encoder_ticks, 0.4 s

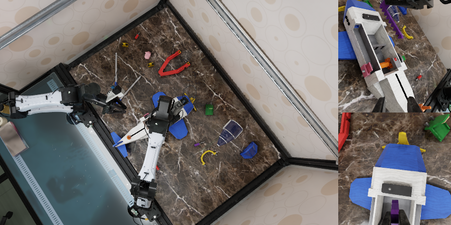R joints 42 114 105 -53 13 36, 392 -15 187, 48 13 -87, 4 -99 -12, 9. L joints -26 37 28 -21 27 -26, 197 126 206, 49 -75 -45, -48 -66 58, 24. Camera 262 -157 1346, 9 12 -99, 81 -59 0
2525,3341,3240,1445,2199,2457,9,1755,2464,2368,1807,2358,1753,24

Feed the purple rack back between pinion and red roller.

2549,3348,3186,1438,2279,2518,0,1765,2471,2370,1797,2384,1776,23
